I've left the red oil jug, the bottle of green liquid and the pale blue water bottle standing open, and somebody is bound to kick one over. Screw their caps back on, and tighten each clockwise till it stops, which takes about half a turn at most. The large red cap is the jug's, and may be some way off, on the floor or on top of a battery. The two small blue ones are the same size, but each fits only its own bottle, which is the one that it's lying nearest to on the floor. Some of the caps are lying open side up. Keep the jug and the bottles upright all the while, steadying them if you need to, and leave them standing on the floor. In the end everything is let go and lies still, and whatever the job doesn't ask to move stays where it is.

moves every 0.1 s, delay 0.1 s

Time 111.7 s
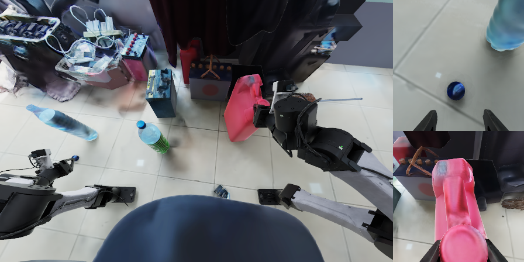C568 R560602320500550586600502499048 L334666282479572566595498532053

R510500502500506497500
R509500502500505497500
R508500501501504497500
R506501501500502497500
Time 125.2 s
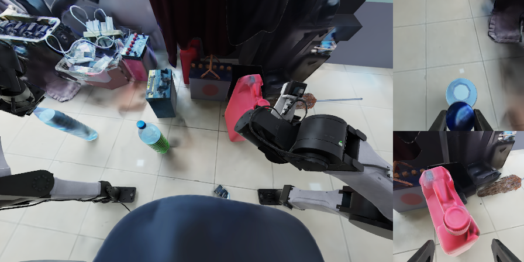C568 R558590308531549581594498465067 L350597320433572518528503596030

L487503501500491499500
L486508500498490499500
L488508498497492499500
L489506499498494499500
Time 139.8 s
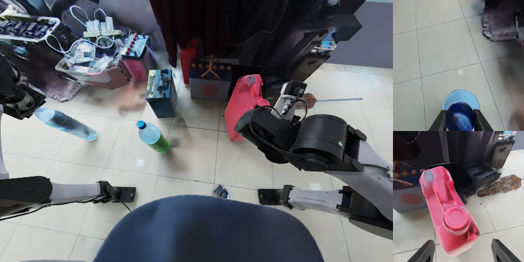C568 R558590308531549581594498465067 L343603322436571528544504590031

L508500510501531498500
L508501508501532498500
L508501507500532498500
L506502504500530498500
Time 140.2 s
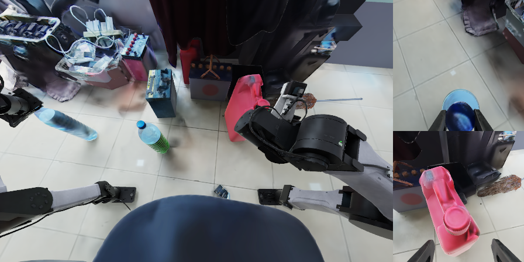C568 R558590308531549581594498465067 L343603322446572544565502576031

L504502502500528499500
L504503501500524499500
L504503501500518499500
L505503502499512499500
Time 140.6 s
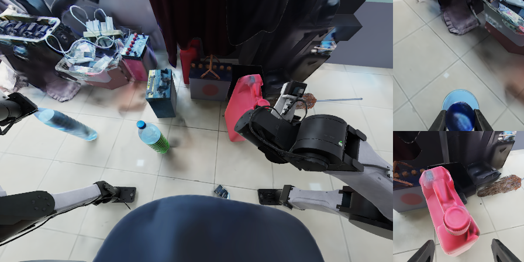C568 R558590308531549581594498465067 L343603322457572555580501560031

L505503501499508499500
L504503501499505499500
L503503500499503498500
L504503500500503498500
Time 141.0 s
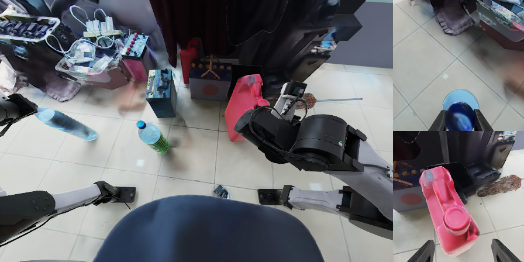C568 R558590308531549581594498465067 L343603322459572557582502557031

L504503500500502498500
L503503500
L503503500
L503503500
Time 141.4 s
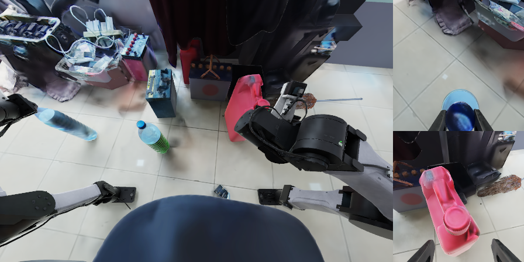C568 R558590308531549581594498465067 L343603322460572557583502556031

L503502500
L503503500
L502502500
L502502500
L502502500
L502502500
L501502500
L501502500
L501502499
L500502499
hold
L503501502499506500500
L506501504499512500500
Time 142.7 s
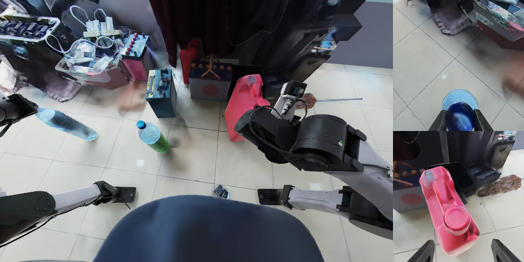C568 R558590308531549581594498465067 L344603322461572558584501555031

L506501504500512500500
L506501503499515500500
L507501503499518500500
L505501501499521500500
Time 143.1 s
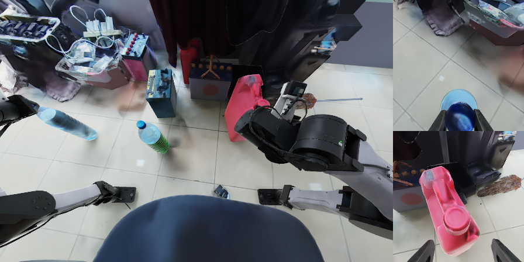C568 R558590308531549581594498465067 L345603323469571563590500544031

L503501500499523500500
L500501500499524500500
L499501499498523501500
L499501498498518501500
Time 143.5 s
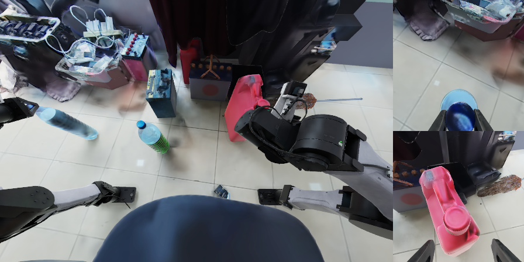C568 R558590308531549581594498465067 L344603323484571569597498525031

L501501497498512502500
L500501496497506502500
L498501496497503502500
L497501496497501502500
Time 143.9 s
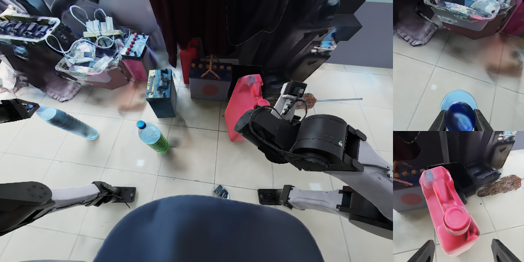C568 R558590308531549581594498465067 L345603324491570571599498514031

L496501496497500502500
L496501496497499501500
L496501496
L496501497
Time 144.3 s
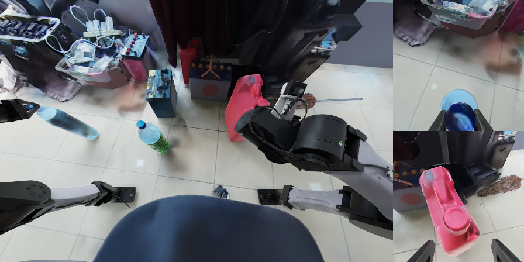C568 R558590308531549581594498465067 L345603323492571570599499513031

L497501497
L497501498
L497501498
L497501498
L498500499
L498500499
hold
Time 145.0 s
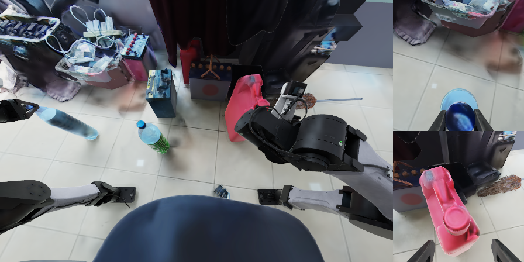C568 R558590308531549581594498465067 L344603323492572569599499513031

hold
hold
hold
L500501502500499501506
L501502504499499501500
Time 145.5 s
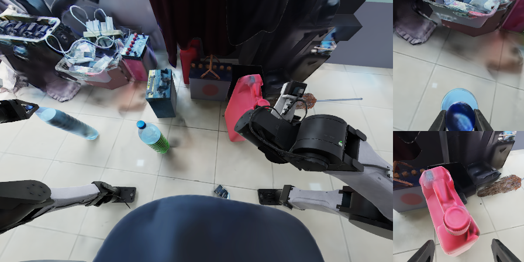C568 R558590308531549581594498465067 L344603323491572569599499513031

L501506502497500500500
L501510499496499500500
L501512498495499500500
L502515497493500499500
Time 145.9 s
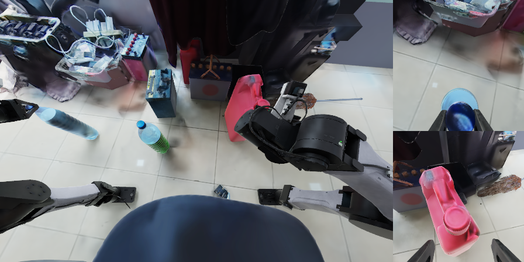C568 R558590308531549581594498465067 L344603323491572569599499514030

L503514498493501499500
L504513498494503499500
L505513498494507499500
L507514497494511499500
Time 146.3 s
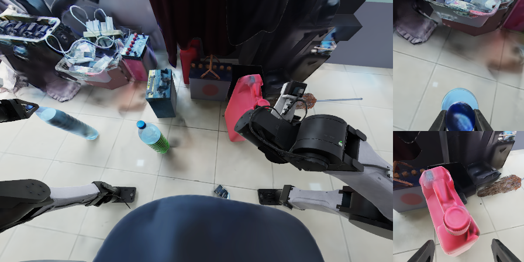C568 R558590308531549581594498465067 L344603323491573568599500513030

L508514498495515499500
L508513497495517499500
L507513496496517498500
L506513496496517498500
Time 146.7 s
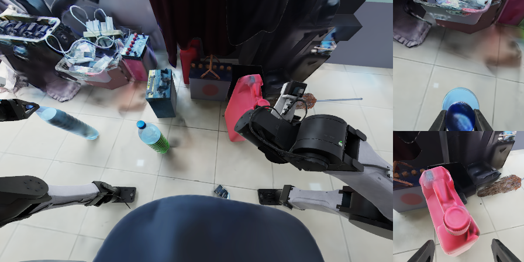C568 R558590308531549581594498465067 L345603324498574567600501501030

L503513497496517498500
L500512498496517498500
L500512498496513498500
L501512497497508499500
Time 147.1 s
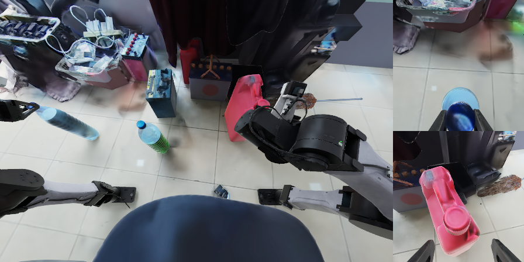C568 R558590308531549581594498465067 L344603324509574566599500487030

L502512497497505499500
L500512497497503499500
L499512497497502499500
L499512498497501499500
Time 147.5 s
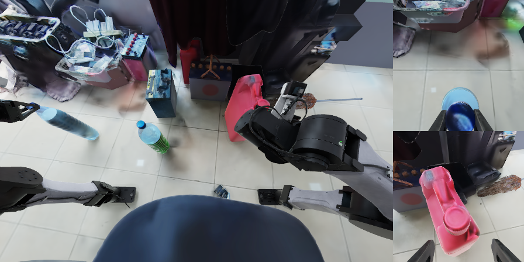C568 R558590308531549581594498465067 L345603323511574566599501484030

L499512498497501499500
L498512498497501499500
L498512498497501499500
L498512498497501499500
L498512498497500499500
L498512498497500499500
L498512498497500499500
L498509498498500499505
L499506499
L500502499499500498500
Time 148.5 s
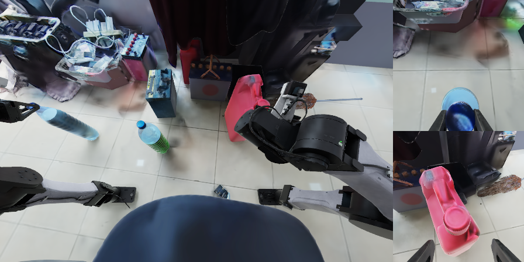C568 R558590308531549581594498465067 L345603323511574566599501483030

L500499499
L500500500500500498526
L500500500500500499526
L499497502503500500516
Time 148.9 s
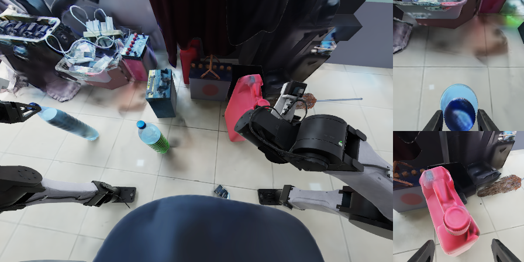C568 R558590308531549581594498465067 L346606321513578561599496485055

L499490507506501503500
L498488509508502503500
L498487510508502503500
L498480508509502503500
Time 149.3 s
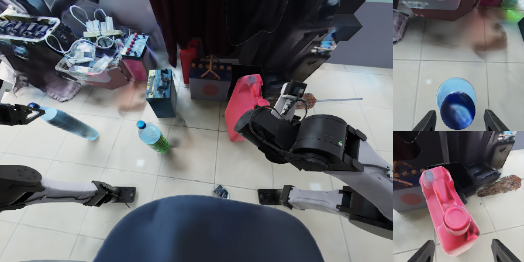C568 R558590308531549581594498465067 L346607320513579560599495485055

L498472507510501503500
L498463505512499503500
L499457503513497502500
L501455501514494500500
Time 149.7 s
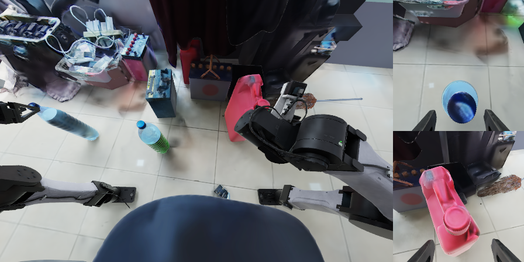C568 R558590308531549581594498465067 L344601321510575565599499487055

L503452499515492499500
L505460499513494499500
L506466500512497501500
L506472502510500503500
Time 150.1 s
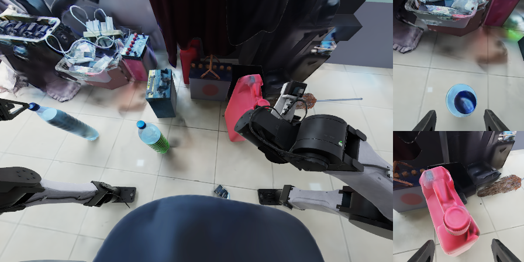C568 R558590308531549581594498465067 L343595320507571570600495495055

L505476504508501504500
L504478504508501504500
L503478504508501504500
L503480503507501504500
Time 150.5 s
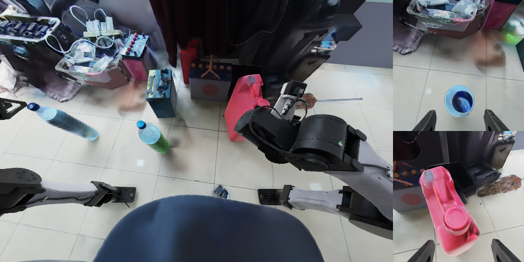C568 R558590308531549581594498465067 L344593320507569572600495495055

L502484503505501504500
L501491502503501503500
L500498501
L499502501
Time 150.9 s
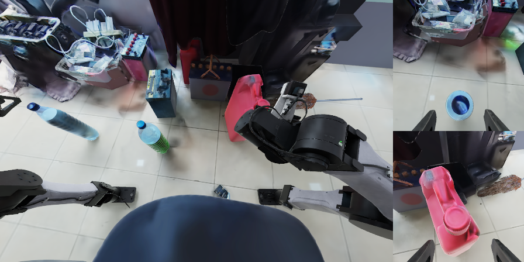C568 R558590308531549581594498465067 L345588320505566575600499494055

L500503501
L500503500
L500503500
L500503500
L500503500
L500503500
L500503500
L500503500
L499503500
L499503500
L499503500
L500503500
L499503500
L499502500
hold
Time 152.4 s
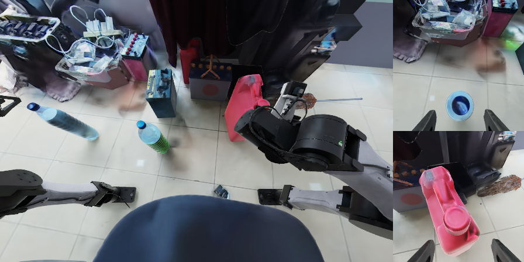C568 R558590308531549581594498465067 L345588320505566575600499494055

hold
hold
hold
hold
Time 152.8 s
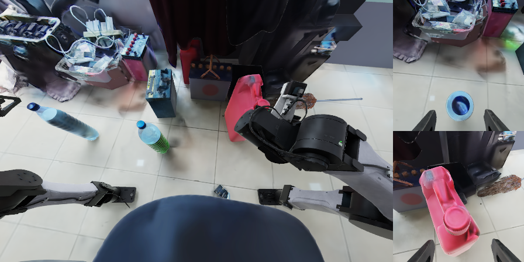C568 R558590308531549581594498465067 L345588320505566575600499494055

done
